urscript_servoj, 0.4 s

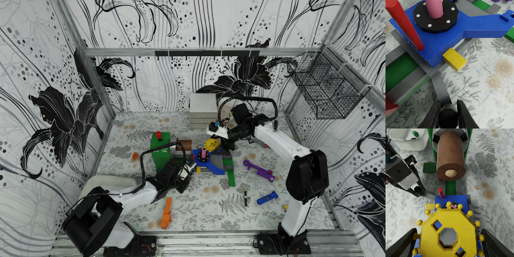R joints 22 108 94 -53 -42 -55, 359 -42 192, 3 73 -68, 100 -6 -2, 83. L joints -38 80 31 4 8 5, 264 80 60, 48 -51 -71, -72 -69 0, 20. Camera -125 60 884, 64 -1 -77, -1 -100 0
servoj([0.3789, 1.8823, 1.6397, -0.9312, -0.7345, -0.9686]) # right
rq_move(33) # right
servoj([-0.6654, 1.4036, 0.5336, 0.0643, 0.1312, 0.0810]) # left
rq_move(201) # left

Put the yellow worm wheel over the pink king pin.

rq_move(75) # right
servoj([-0.7431, 1.4789, 0.5868, 0.0985, 0.0948, 0.0254]) # left
rq_move(245) # left
